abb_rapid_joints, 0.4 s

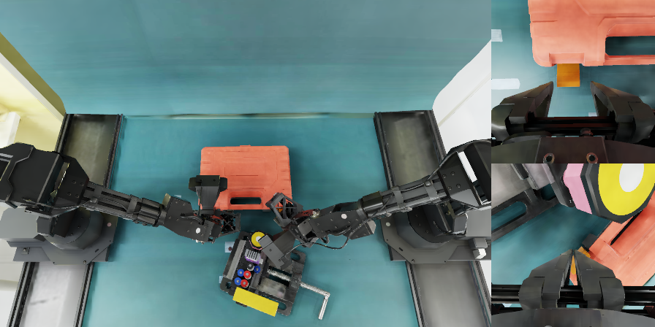R joints 8 7 36 -35 35 -11, 17 -86 50, 30 33 -90, 63 64 44, 0. L joints -8 16 22 24 57 -112, 19 93 37, 34 0 -94, -1 -100 -1, 52. Camera -202 -7 873, 42 1 -91, 0 -100 -2
T_ROB_R: MoveAbsJ [7.7,7.1,35.5,-35.0,34.9,-11.3], vmax, fine, tool0;
T_ROB_R: g_MoveTo 0.0;
T_ROB_L: MoveAbsJ [-7.9,16.1,21.5,23.7,57.5,-112.2], vmax, fine, tool0;
T_ROB_L: g_MoveTo 52.4;

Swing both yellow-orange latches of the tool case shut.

T_ROB_R: MoveAbsJ [7.6,7.9,36.6,-35.1,34.5,-11.2], vmax, fine, tool0;
T_ROB_L: MoveAbsJ [-7.3,17.3,23.2,24.5,54.8,-113.5], vmax, fine, tool0;
T_ROB_L: g_MoveTo 53.0;
